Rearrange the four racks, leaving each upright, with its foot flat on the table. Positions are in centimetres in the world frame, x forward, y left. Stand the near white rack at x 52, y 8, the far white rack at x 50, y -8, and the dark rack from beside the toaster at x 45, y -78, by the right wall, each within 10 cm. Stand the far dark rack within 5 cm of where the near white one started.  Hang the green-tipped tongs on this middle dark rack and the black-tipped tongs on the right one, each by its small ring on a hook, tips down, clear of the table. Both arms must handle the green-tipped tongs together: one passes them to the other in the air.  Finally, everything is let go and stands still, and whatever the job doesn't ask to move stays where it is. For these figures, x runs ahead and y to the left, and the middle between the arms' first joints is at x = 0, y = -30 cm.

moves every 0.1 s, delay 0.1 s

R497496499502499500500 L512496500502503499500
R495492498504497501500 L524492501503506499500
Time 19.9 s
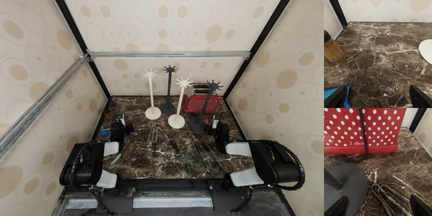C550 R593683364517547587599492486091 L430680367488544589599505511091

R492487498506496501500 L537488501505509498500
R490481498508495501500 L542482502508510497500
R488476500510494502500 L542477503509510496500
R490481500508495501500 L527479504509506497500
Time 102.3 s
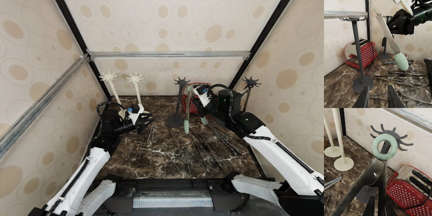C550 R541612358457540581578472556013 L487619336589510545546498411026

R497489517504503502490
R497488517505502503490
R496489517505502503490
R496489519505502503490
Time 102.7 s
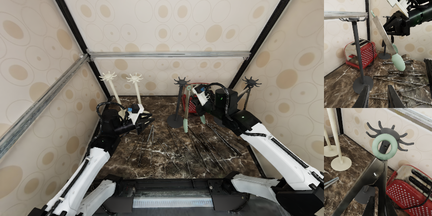C550 R541613361458540581579472555013 L487619336589510545546499411026

R497490518505502503490
R498488515505502503490
R499486512505501503490
R499487510504501503490
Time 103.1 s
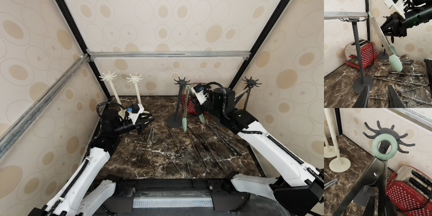C550 R540613363458540582579472554013 L487619336589510545546499411026

R499487510504501503490
R498487509504501503490
R498489508504501503490
R499493505502500502490
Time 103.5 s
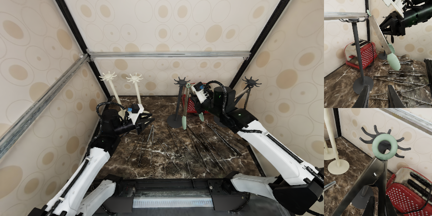C550 R540611365458537583580472553013 L487619336589509545546499411026

R500497503
hold
hold
R499501499
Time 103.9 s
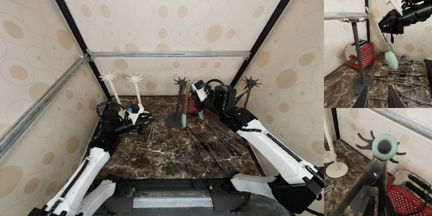C550 R540610366458535584581472552013 L487619336589509545545499411026

R499501498
R499501499
R499501499
R499501499
R499501499
R499502499
R500502499
R498505499
R497508499498500499490
R496510500
R497513501497500498490
R498512500497500498490
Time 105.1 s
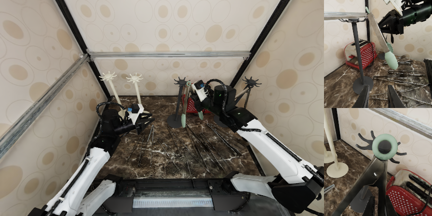C550 R540610366458536583581472552013 L487619336589509545545499411026

R499510499
R499508498
R499507498
R499507498
R500507499
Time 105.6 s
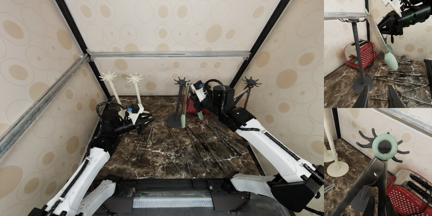C550 R539611366458537583580473553013 L487619336589509545545499411026

R501506500
R501506500
R501505500
R500505500
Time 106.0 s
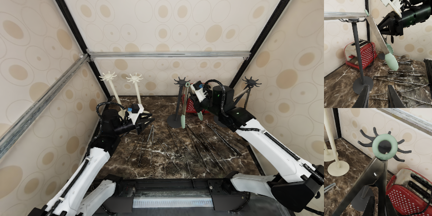C550 R539612366458538583580473553013 L487619336589509545545499411026

R500503500
hold
hold
hold
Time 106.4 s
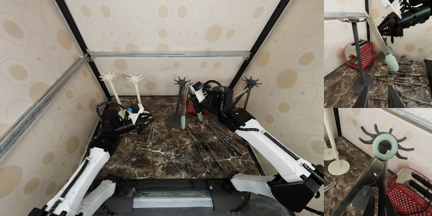C550 R539613366458539582580473553013 L487619336589509545545499411026

hold
R500501501
R500503502
R499506503499500499490
R498506505
R498504505
R498503504499500500490
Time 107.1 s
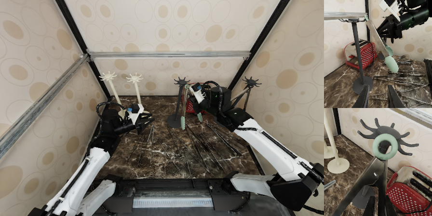C550 R539616366459541581580473554013 L487619336589509545545499411026

R498503504
R498502504
R498501504500500500490
R498501504
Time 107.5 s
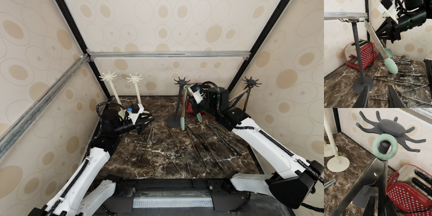C550 R538618367459543581579473554013 L487619336589509545545499411026

R499499504
R499498503
R499497502
R499498502
R499497502
R499498502
R499497502
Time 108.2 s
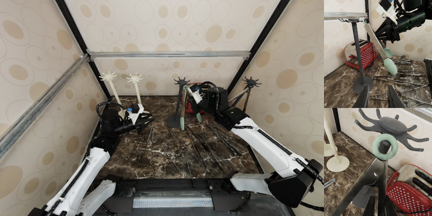C550 R538618368459543581579473554013 L487619336589509545545499411026

R500497501
R500497501
R500497500
R500497500
R500497500
R500497500
R499498502503500501490
R498499504505500502490
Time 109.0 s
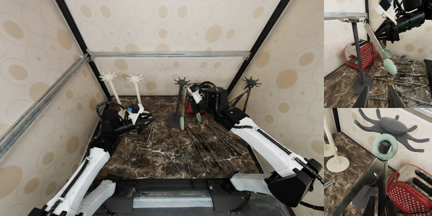C550 R538618368459542581580473554013 L487619336589509545545499411026

R497501506509500504490
R497504508512500505490
R496501509516500507490
R496500508517499507490
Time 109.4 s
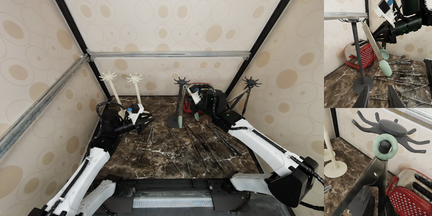C550 R537620370458533584581472552013 L487619336589509545545499411026

R496499508517499507490
R496498508517499506490
R495498509517499506490
R494497510517499506490
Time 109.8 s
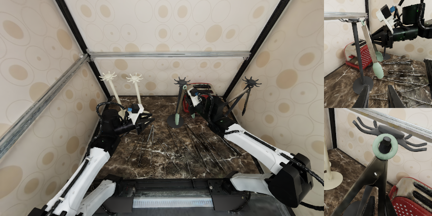C550 R535621374456515589583471547013 L487619336589509545545499411026

R496496507514499505490
R496496506513499504490
R497496506513499504490
R497497506513499504490
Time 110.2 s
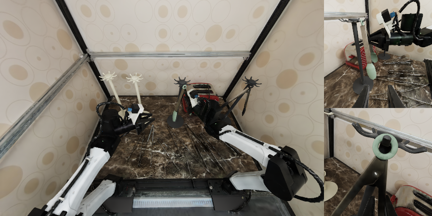C550 R534621376455501589585470543013 L487619336589509545545499411026

R498497505512500504490
R498497504511500503490
R499497502509500502490
R500497500506500500490
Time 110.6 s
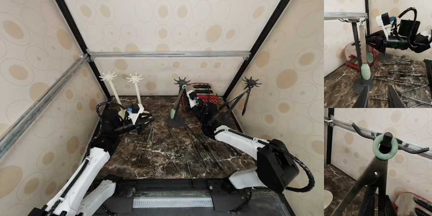C550 R533621379456491589587470540013 L487619336589509545545499411026

R501497498504499499490
R501498498
R501500498
R501502499
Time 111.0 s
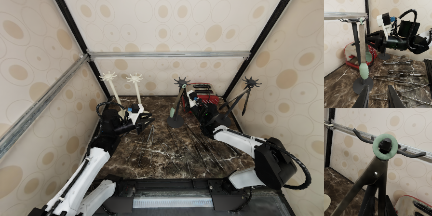C550 R532620378455488589586469539013 L487619336589509545545499411026

R502502499
R501502499
hold
hold
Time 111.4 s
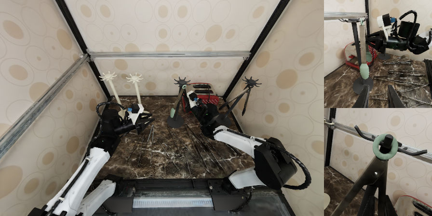C550 R533621378455488588586468540013 L487619336589509545545499411026

hold
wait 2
R501499500500501501518
R501499500500501501518
R501499500500501501515
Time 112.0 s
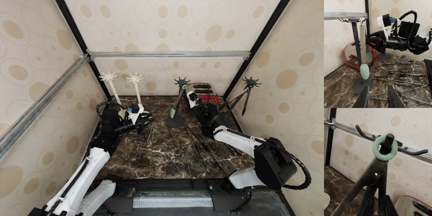C550 R533619378455487588586467539029 L487619336589509545545499411026

R500503500
R499504500
R500505500
R500505501
R501504501
R500504501
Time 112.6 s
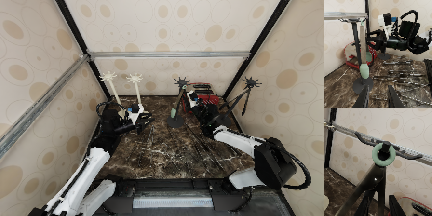C550 R533619378455486588586468539030 L487619336589509545545499411026

R501503501
R502502496
R504501491
R508499482
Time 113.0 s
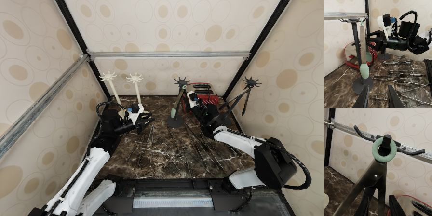C550 R534621377456488589586468539030 L487619336589509545545499411026

R511498476
R513497471
R512498471
R510500475
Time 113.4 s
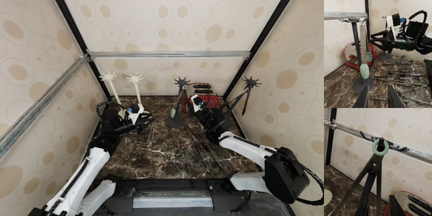C550 R538620370456487589587468538030 L487619336589509545545499411026

R507502480
R504504486
R502505489
R501505491
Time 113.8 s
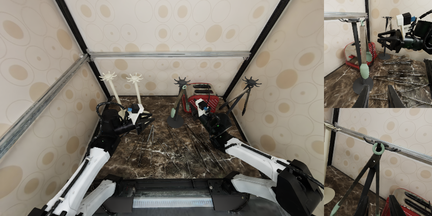C550 R541619363456486589587468538030 L487619336589509545545499411026

R502504491
R502503492
R502503492
R501503492
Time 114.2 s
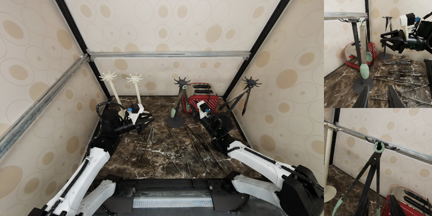C550 R542619360456487589587468538030 L487619336589509545545499411026

R501504493
R499504496
R499503498
R498504500
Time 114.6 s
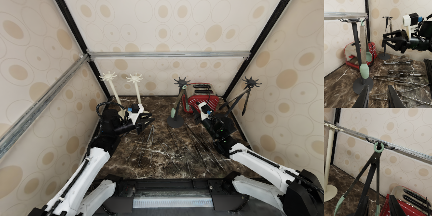C550 R543619358456486589587468538030 L487619336589509545545499411026

R498504500
R498503500
R498503500
R498502500
R498502500
R499501501
R499502501
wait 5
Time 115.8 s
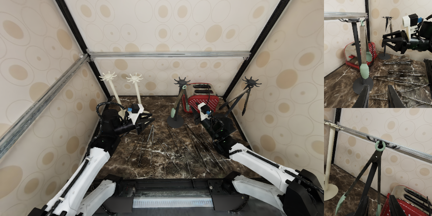C550 R543620358456488589587468539030 L487619336589509545545499411026

hold
R500499500500499500540 L500500500500500500540
R500499500500499500540 L500500500500500500540
R500499500500499500540 L500500500500500500540
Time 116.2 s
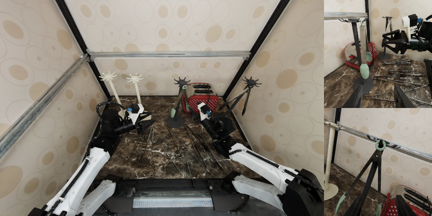C550 R543620358456488589586468539069 L487619336589509545545499411065

R499499499500499500522 L500500500500500500526
R499499499500499500512 L500500500500500500516
hold
hold
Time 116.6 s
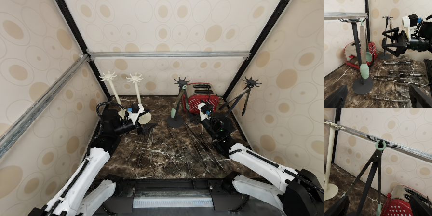C550 R542620358456488589586468539090 L487619336589509545545499411090

hold
hold
hold
hold
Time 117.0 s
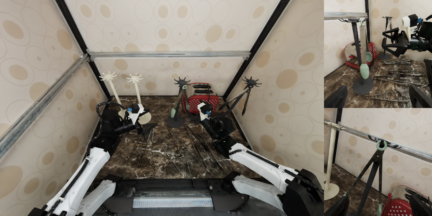C550 R542620358455488588586468540090 L487619336589509545545499411090

R500498500
R501498500
R501498500
R500497500
R500497500
R500497500
R500497500
R501497500
R501497500
R500497500
R500497500
R500498500
R500498500
R500498500
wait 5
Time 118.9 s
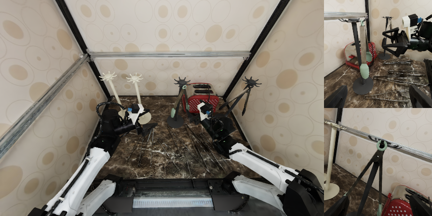C550 R542620358455488588586468540090 L487619336589509545545499411090

hold
hold
hold
hold
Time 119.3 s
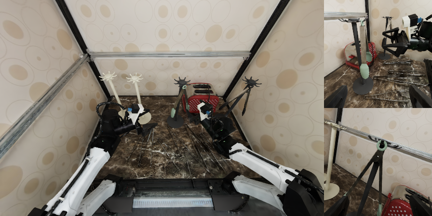C550 R542620358455488588586468540090 L487619336589509545545499411090

done
